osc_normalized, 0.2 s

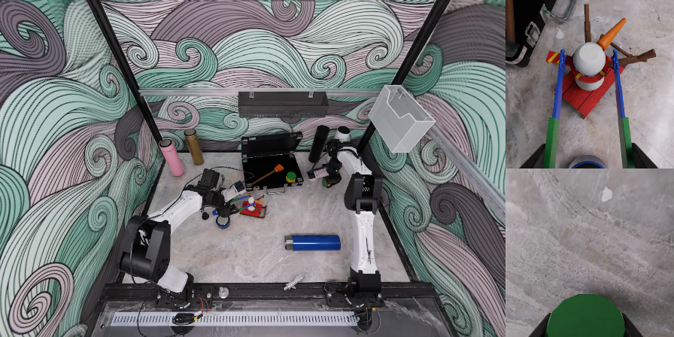R 490 -318 40, 0 0 -100, 100 9 0, 50. L 316 139 113, 26 -54 -80, -90 -44 0, 60. Camera -131 56 876, 65 0 -76, 0 -100 -1

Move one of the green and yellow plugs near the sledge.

[-0.034, 0.061, 0.041, -0.011, 0.002, -0.141, 0.19, 0.000, 0.000, 0.000, 0.000, 0.000, 0.000, -0.17]
